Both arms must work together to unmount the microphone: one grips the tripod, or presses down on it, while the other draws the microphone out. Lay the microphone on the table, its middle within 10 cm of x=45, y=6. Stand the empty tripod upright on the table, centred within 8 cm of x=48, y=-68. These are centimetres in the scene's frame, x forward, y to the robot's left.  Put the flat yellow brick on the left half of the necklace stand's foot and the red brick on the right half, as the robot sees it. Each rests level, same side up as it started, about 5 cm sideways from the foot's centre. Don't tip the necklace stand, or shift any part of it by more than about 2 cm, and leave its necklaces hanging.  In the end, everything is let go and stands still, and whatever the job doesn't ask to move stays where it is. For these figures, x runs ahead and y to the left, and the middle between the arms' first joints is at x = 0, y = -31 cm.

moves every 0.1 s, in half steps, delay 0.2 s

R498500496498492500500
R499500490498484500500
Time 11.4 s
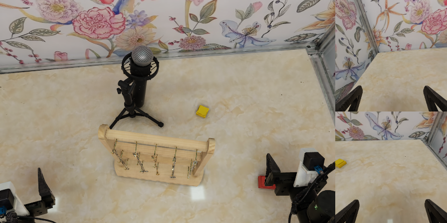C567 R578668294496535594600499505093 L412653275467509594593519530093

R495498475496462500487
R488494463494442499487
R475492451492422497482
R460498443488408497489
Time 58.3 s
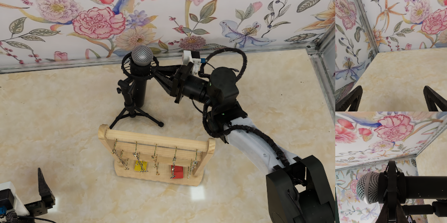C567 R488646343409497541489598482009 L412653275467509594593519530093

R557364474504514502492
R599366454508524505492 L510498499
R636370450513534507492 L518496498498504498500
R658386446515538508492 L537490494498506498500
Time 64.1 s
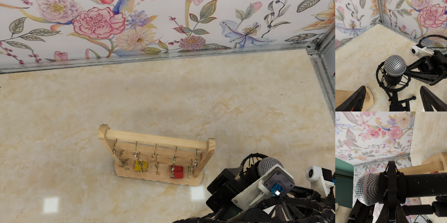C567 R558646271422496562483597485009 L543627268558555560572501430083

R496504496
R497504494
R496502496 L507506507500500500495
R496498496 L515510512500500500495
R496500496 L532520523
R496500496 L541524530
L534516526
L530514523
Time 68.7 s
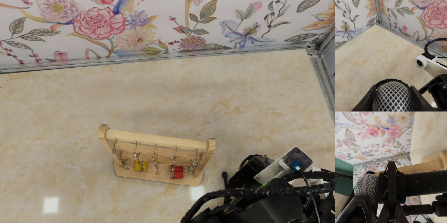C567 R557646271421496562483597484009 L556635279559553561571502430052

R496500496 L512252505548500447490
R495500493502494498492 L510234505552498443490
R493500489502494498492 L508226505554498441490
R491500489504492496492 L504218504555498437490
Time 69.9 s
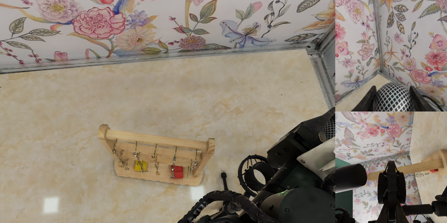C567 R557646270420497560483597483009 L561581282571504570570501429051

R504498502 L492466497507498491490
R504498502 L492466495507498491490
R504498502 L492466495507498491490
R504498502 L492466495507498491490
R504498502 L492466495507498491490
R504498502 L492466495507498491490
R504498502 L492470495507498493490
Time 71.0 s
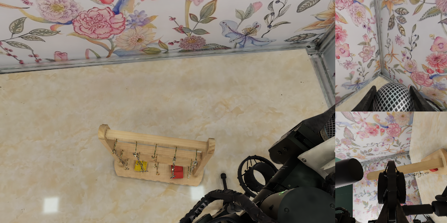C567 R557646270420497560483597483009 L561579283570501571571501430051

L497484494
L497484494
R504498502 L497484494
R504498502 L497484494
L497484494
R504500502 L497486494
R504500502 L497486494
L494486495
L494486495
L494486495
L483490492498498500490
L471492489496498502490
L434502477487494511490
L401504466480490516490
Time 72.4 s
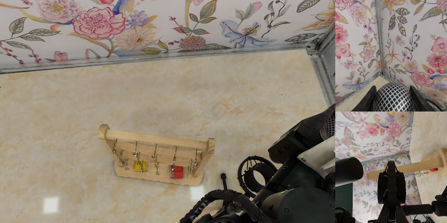C567 R557646270420497560483597483009 L561580283570501572572501430051

L358504453472486521490
L328504450467482525490
L314524454463478528490
L313550460459476530490
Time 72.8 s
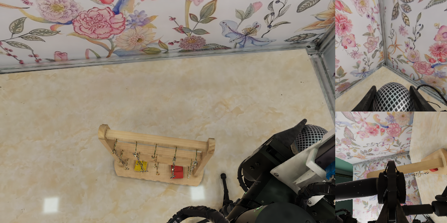C567 R557646270420497560483597483009 L548582278567514573574502433051

L320584471454474531490
L325610480452472533490
L328620490455470529490
L330620494457470526490
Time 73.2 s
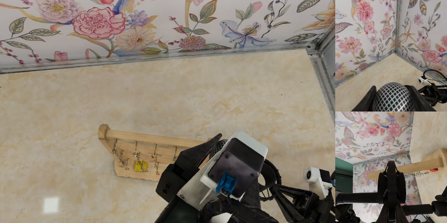C567 R557646270420497560483597483009 L519581272555530578581501442051

L331612496462470520490
L335604497464470514490
L342600493465472510490
L344600494465472508490
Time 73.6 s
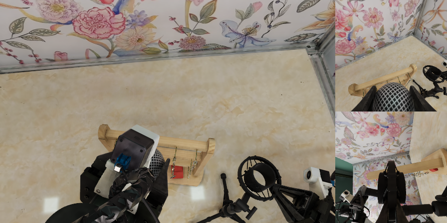C567 R557646270420497560483597483009 L491595274535548580591503458051

R500486502 L348600492465474506490
R500472502 L350602492465476506490
R504442504500502500492 L352602491465478506490
R509414509502504500492 L356602489465480504490
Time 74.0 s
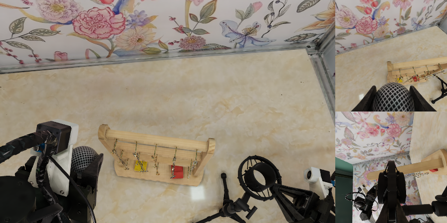C567 R557646270421497561483597483009 L460608277515560578598501480051

R534426526500516502492 L359600487464480502490
R556458542492528503492 L361600487464480500490
R593494568483548506492 L368606494464482498490
R616498583487562507492 L373622503460482496490
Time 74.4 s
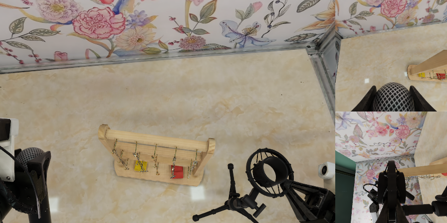C567 R561633273425494566484598490009 L432617279500568573600502498051

R625490598496574504492 L391636521457482491490
R627484608502580500492 L407636539459480490490
R615480613506582497492 L433630559463480490490
R607476614509582495492 L450614577469480491490
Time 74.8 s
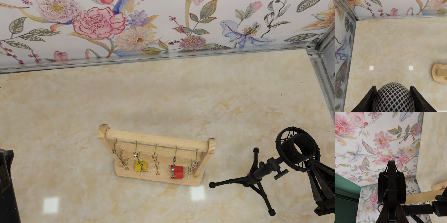C567 R579637286453500588477597488009 L410635283490581558599502513051

R588472602513574495492 L461604584473478491490
R581464589517570496492 L463606583473474491490
R566472563521554494492 L469612567473474491490
R548476545523540494492 L474620552469478489490
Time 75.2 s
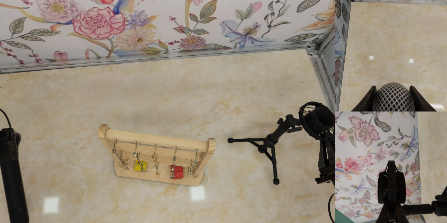C567 R592643303488508599476597490009 L402651300489587548598501521051

R530488523523524496492 L483622530469482489490
R515500512518512498492 L488622519467488489490
R506504505514506499492 L493624505467490489490
R498510500510502501492 L496630504467492489490
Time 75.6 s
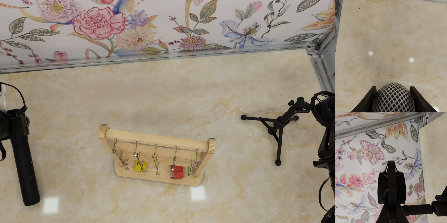C567 R598645308505502600479598499009 L398666312487591540596501527051

R494506497506498501492 L497622490467494489490
R492504497 L500610478467494489490
R490504497 L503586468469494489490
R490504497 L504572462471494489490
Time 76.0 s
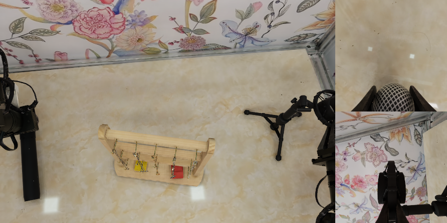C567 R599646309507498600479598504009 L397680317489594533596501528051

R490504497 L506558460475494491490
R492504497 L506550460477494492490
R490504497 L506546460479494492490
R490504497 L506546458479494492490
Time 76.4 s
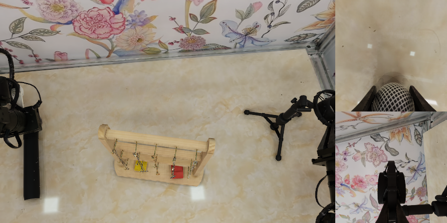C567 R599646309507498600479598504009 L397683318490595530596501528051

R492504497 L506546460479494492490
R492504497 L506546460479494492490
R490504497 L506546460479494492490
R490504497 L506546458479494492490
R492504497 L506546460479494492490
R490504497 L506542462481496492490
R490504497 L506536464483496492490
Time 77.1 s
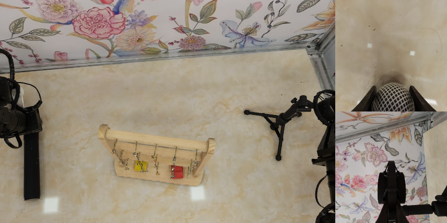C567 R599646309507498600479598504009 L397684317490595528596501529051

R492504497 L506532466483496492490
R490504497 L506532466483496494490
R490504497 L506532466483498494490
R492504497 L506532466483498494490
R490504497 L506532466483498494490
R490504497 L508532467483498494490
R490504497 L506532466483498494490
R490504497 L506532466483498492490
R490504497 L508530467483498494490
R492504497 L506530466483498494490
R492504497 L506532466483498494490
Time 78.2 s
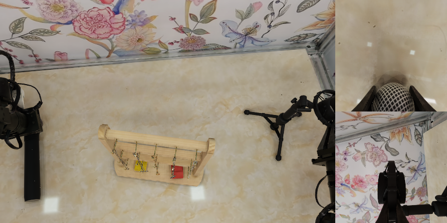C567 R599646309507497600479598504009 L396685317490596528596501529051

R492504497 L508532467483498492490
R492504497 L508532467483498494490
R492504497 L506530466483498494490
R492504497 L506532466483498494490
R494504497 L506532466483498492490
R494504497500498502540 L508532467483498492531
R494504499500498502540 L506532466483498494531
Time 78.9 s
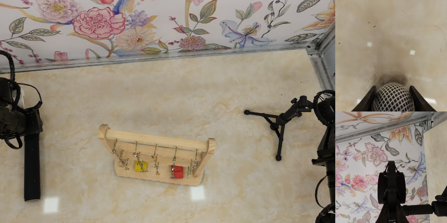C567 R599646308508497600479598504009 L396685317490596528596501529051

R494502499500498502540 L506532466483498494521
R492498499500496502520 L508532467483498494500
R492496499502496502514 L508532467483498492500
R492496499 L508532467483498492500
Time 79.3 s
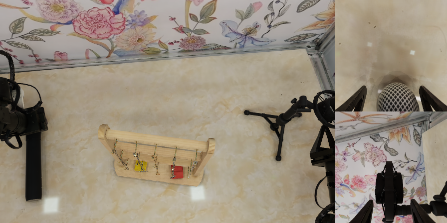C567 R599647308508498600479598504062 L396685317490596528596501530080

R492496499 L508532467483498494500
R492496499 L508534465483498494500
R492496501 L508534465483498494500
R493496489 L508524463483498492500
R494498477 L508514461483498492500
R491496451 L511484453483498494500
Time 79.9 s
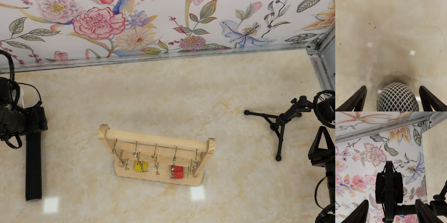C567 R599647308508498600479598504066 L396685317490595528596501530080

R491486429 L514454447483498494500
R492470423508498501500 L514422445485498494500
R493468431510498499500 L516392445488498495500
R497474453508498501500 L516386447492498495500
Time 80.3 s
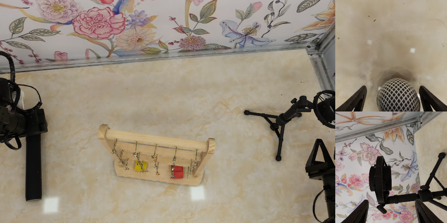C567 R597650298507501600478598500066 L397683314491597524596501530080

R497484468506496501500 L516398447492498495500
R498486484 L516432447488498495500
R497488492 L515460449485498494500
R496484498 L513482453485498494500
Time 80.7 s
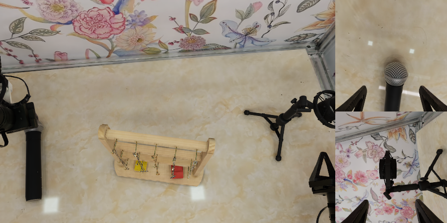C567 R596648292507499600479598502066 L397668313490596527595501530080

R498484498 L513488457485498494500
R498484498 L512490463488498495500
R498484498 L512490465488498495500
R500484498 L510490467490498495500
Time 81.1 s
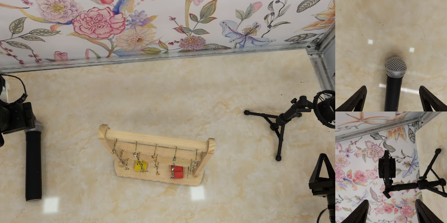C567 R596648291506500600479598502066 L398666311491596525595501530080

R500484498 L510490467490498495500
R500484498 L509490469490498495500
R500484498 L509490469490498495500
R500484498 L509490469490498495500
R500486498 L509490469490498495500
R498490500 L509490469490498495500
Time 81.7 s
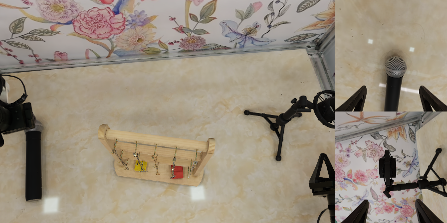C567 R596648291506499600479598502066 L398666311491596525595501530080

R500490500 L509488471492498495500
R500490500 L506488479494498497500
R500490500 L506494485
R500490498 L503502488
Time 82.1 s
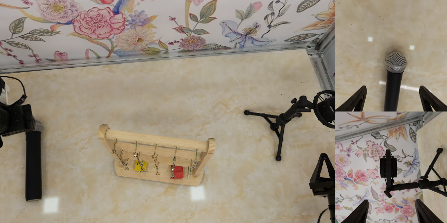C567 R596648291506499600479598502066 L398664309492597523595501530080

R500490500 L503506490
R500492500 L503506492
R500494500 L503506492
R500492500 L503506492
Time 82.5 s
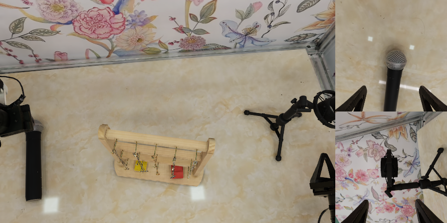C567 R596647291506498600479598503066 L398664308492597522595501531080

R500494500 L503506492
R500494500 L503506492
R500494500 L503506492
R500494500 L503506492
R500494500 L503506492
R500494500 L503504492
R500494500 L503502494
R500494500
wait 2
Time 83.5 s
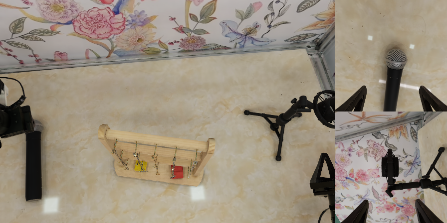C567 R596647291505498600478598504066 L399665308492597521595501531080

hold
hold
hold
hold
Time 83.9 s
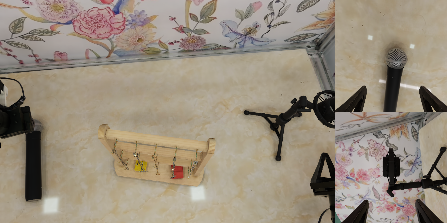C567 R596646291505497600478598504066 L399664307492598521595501531080

hold
hold
hold
hold
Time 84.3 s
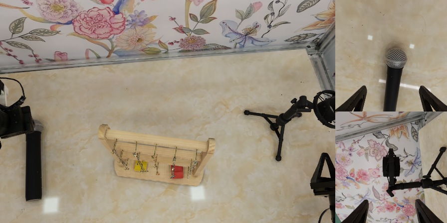C567 R596646291505497600478598504066 L399664307492598521595501531080

hold
hold
hold
hold
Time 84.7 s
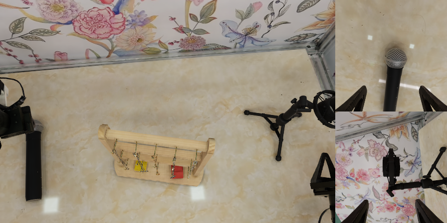C567 R596646291505497600478598504066 L399664307492598521595501531080

hold
hold
hold
hold
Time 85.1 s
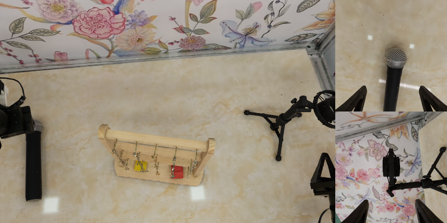C567 R596646291505497600478598504066 L399664307492598521595501531080

done
